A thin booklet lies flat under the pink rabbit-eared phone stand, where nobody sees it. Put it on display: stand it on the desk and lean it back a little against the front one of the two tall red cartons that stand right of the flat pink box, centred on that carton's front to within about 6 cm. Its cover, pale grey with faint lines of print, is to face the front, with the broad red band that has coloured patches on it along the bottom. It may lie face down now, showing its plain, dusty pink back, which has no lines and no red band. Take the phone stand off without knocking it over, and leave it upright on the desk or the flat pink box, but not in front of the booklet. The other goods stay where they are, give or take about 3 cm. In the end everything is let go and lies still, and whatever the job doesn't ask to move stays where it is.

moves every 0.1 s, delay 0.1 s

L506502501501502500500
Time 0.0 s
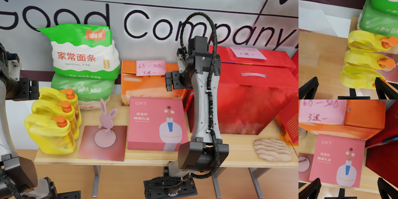C549 R542643392493586550598498518094 L406645369491587548598500518093

L512503501502504500500
L526506502504508500500
L537505503506511500500
L533502503507509500500
L532502504508508500500
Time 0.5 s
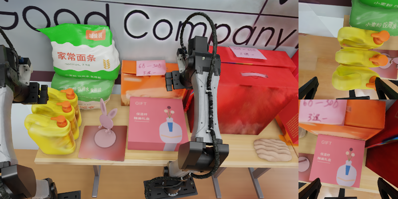C549 R542643392493586550598498518094 L415649369496587550600499508093

L534504506508508500500
L540507507509510500500
L530502507508507500500
L528502507509506500500
L530503508509507500500
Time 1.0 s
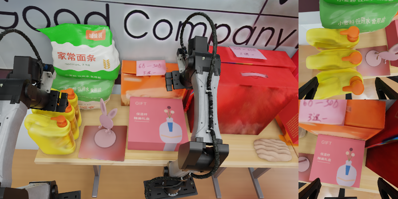C549 R542643392493586550598498518094 L430652369505583556600498493093

L537508507509510500500
L528503507509507499500
L527503508509506499500
L531505509510507498500
L538509508510510498500
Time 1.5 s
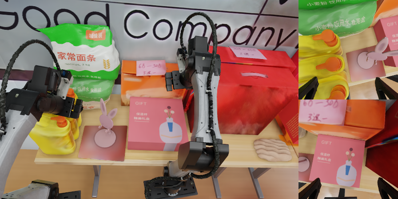C549 R542643392493586550598498518094 L443657370514579560598499479093

L529505508509507498500
L527505510509507498500
L529507511510508497500
L533512509509509497500
L527508508508508497500
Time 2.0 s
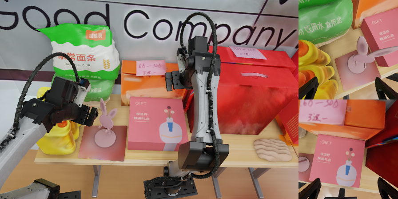C549 R542643392493586550598498518094 L457665371524575561593499464093

L523504510508506497500
L519503510508505497500
L519506508506506498500
L517506507505505499500
L515504507504505499500
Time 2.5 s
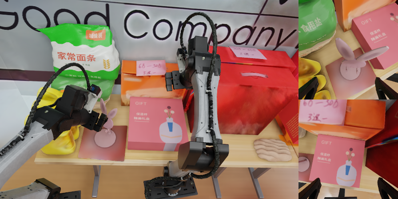C549 R542643392493586550598498518094 L465670372532572562590499456093

L512502506504504499500
L510502505504504499500
L509503504503504499500
L510504504503505499500
L510504504503505500500
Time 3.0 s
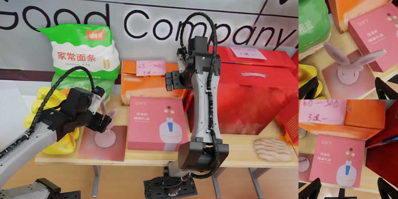C549 R542643392493586550598498518094 L468673373534570563588499453093

L509503502502504500500
L508500501502504499500
L505499501502503499500
L504499501502503499500
L504499500
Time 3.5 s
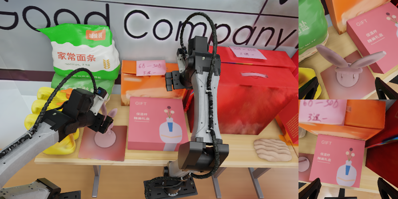C549 R542643392493586550598498518094 L470674374535569563587500451093

L504498500
L503498500
L502498500
hold
hold
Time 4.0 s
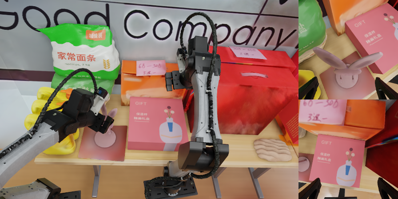C549 R542643392493586550598498518094 L471674374537568563586500449093

hold
hold
L502504504
L504507508
L507512512
L508514514
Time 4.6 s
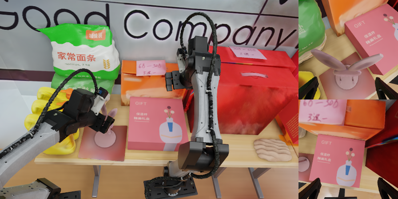C549 R542643392493586550598498518094 L471675375538568563586500449093

L508512513
L507508512
L506505510
L504504508
L504505507
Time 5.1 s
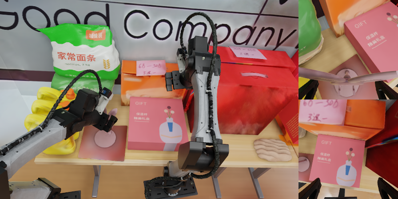C549 R542643392493586550598498518094 L474679379538568563586500449093

L504507507
L504508507
L503507505
L502505504
L502504503
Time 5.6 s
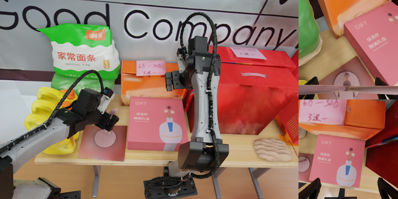C549 R542643392493586550598498518094 L475681381538568563586500449093

L501504502
L501504501
L500504501498500501494
L500504501498500501494
L500503501499500501488
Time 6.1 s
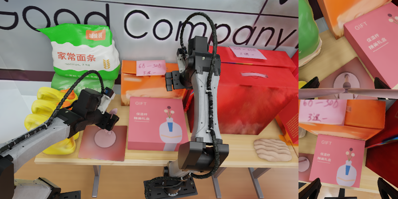C549 R542643392493586550598498518094 L475681382538568563586500448089

L500500500500500500488
L500499500500500500488
L500499500500500500488
L500499500500500500488
L500499500500500500488
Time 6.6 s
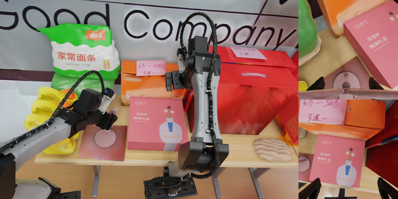C549 R542643392493586550598498518094 L475682382538568562586500448073

L500498500500500500494
L500499500500500500494
L500499500500500500494
L500499500500500500504
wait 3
R500500500500500500482 L500494501
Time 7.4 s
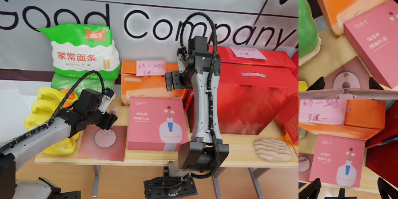C549 R542643392493586550598498518094 L475682382538568562586500448073

R500500500500500500482 L501489501
R500500500500500500472 L504474502
R500500500500500500481 L507461505
R500500500500500500490 L507461505
R500500500500500500480 L509463505
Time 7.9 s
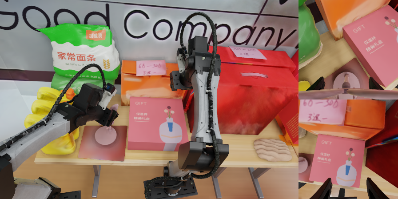C549 R542643392493586550598498518058 L477674382539568562585500447073

R500500500500500500481 L511468504
R500500500500500500490 L513467506498498501500
R500500500500500500480 L520471511
R500500500500500500481 L526478514499497501500
R500500500500500500491 L529487515499497501500
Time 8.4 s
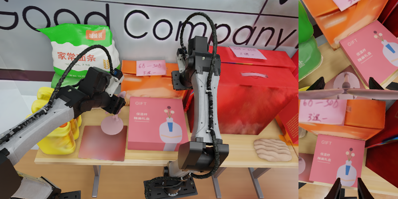C549 R542643392493586550598498518025 L485659385540568562584500445073

R500500500500500500481 L531493517499498501500
R500500500500500500481 L532495519
R500500500500500500495 L535495521501499499500
L526495517
L526497518502500499500
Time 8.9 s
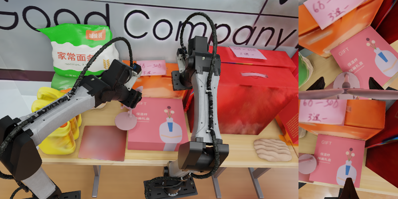C549 R542643392493586550598498518000 L500658391541570558582500443073

L530496519502500499500
L537496522503502498500
L538504521
L534509520502500499500
L525508516502499498500
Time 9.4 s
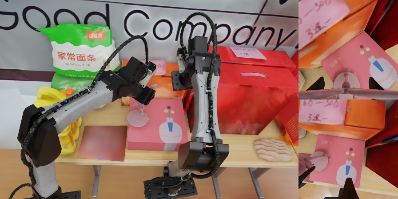C549 R542643392493586550598498518000 L513660396543571556580500439073

L517504514503498497500
L508501509503498497500
L506502508503498497500
L505502507502498498500
L504503506502498498500
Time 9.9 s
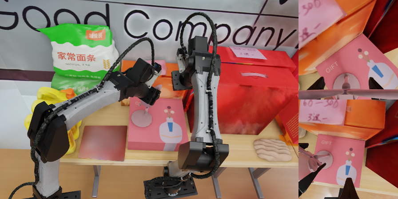C549 R542643392493586550598498518000 L517662398543570556579500439073

L504504506502498499521
L504503506502498499521
L503504505501498499513
L501506504
L500507502
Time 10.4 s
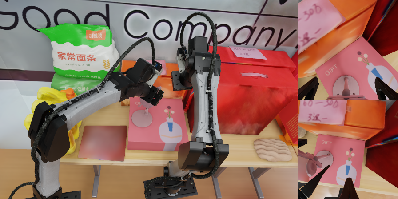C549 R542643392493586550598498518000 L519661400545568558580500440093

L499506501
L496502497
L494497493
L489488484
L484478475
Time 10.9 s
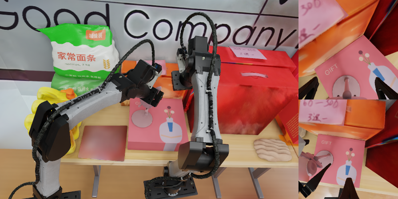C549 R542643392493586550598498518000 L518664400543570558580500441093

L476467467502500500500
L470460463503500500500
L472466468
L467476471503499504500
L463487471503499508500
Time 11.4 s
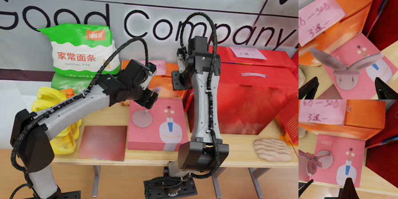C549 R542643392493586550598498518000 L511654390543567560581501441093

L459492470503498510500
R497502498500499500500 L455490470505498512500
R494504496500497500500 L454489471506499512500
R492506493500496499500 L452492472506499514500
R493503494501496499500 L463495479505499511500
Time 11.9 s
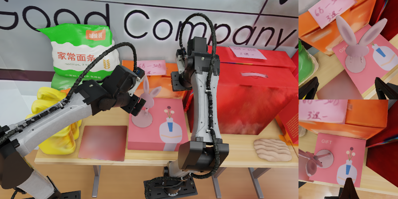C549 R541645392492587548598498519000 L497652381535568565582512444093

R488504490502494499500 L464499478505499513500
R483508486502492498500 L463502475504499514500
R478513482501489498500 L457504470505499516500
R485507487502492498500 L464499477504499512500
R484509487502492498500 L465501477504499513500
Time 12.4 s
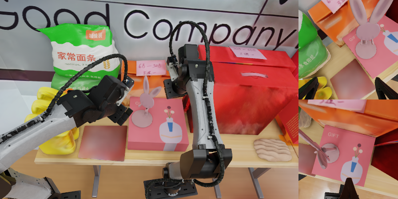C549 R534650386488588545596498529000 L485653372524568569580526446093

R480514484502490497500 L466506476504499515500
R474521479501487497500 L462513471504499518500
R481515484502491498500 L467508476503499515500
R481514488502492498500 L470508478504498515494
R478517490502492497500 L475512478504498516494
